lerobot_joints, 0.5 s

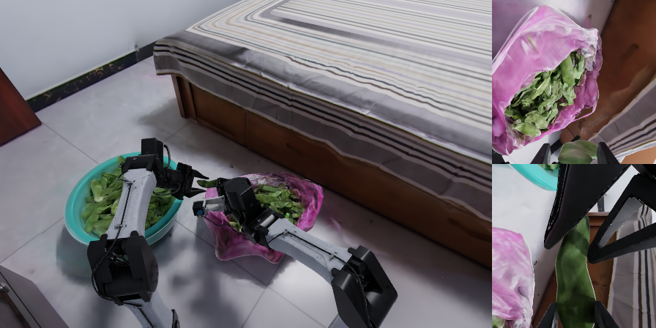R joints 45 95 70 4 14 -80, 391 105 252, 81 47 -35, 34 10 93, 30. L joints 8 100 95 -65 48 -60, 396 162 247, 34 -70 -63, 72 -24 65, 38. Camera -88 12 890, 67 2 -75, 2 -100 0
{"right_j1.pos": 44.7, "right_j2.pos": 95.0, "right_j3.pos": 69.7, "right_j4.pos": 4.1, "right_j5.pos": 13.8, "right_j6.pos": -80.3, "right_grip.pos": 32, "left_j1.pos": 8.2, "left_j2.pos": 100.4, "left_j3.pos": 95.3, "left_j4.pos": -64.8, "left_j5.pos": 47.8, "left_j6.pos": -59.9, "left_grip.pos": 40}

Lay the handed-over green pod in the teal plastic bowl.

{"right_j1.pos": 44.7, "right_j2.pos": 95.0, "right_j3.pos": 69.7, "right_j4.pos": 4.1, "right_j5.pos": 13.7, "right_j6.pos": -80.3, "right_grip.pos": 29, "left_j1.pos": 8.2, "left_j2.pos": 100.4, "left_j3.pos": 95.3, "left_j4.pos": -64.5, "left_j5.pos": 47.3, "left_j6.pos": -59.9, "left_grip.pos": 22}
